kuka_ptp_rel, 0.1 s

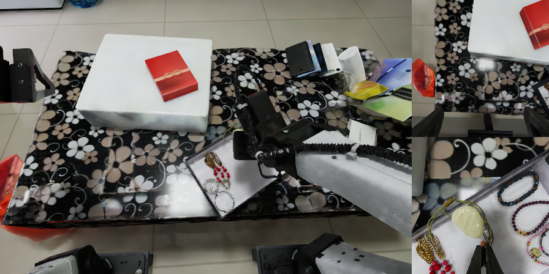R joints 27 79 41 -28 12 25, 283 -129 68, 45 -1 -89, -2 -100 0, 6. L joints 14 77 98 -84 6 10, 273 280 313, 45 1 -89, 4 -100 1, 94. Camera 52 0 566, 46 -3 -89, -4 -100 2

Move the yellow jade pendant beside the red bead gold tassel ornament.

R: PTP_REL {A1 1.76, A2 -0.24, A3 -0.11, A4 0.09, A5 -0.22, A6 -0.40}
R: GRIP(1.2)
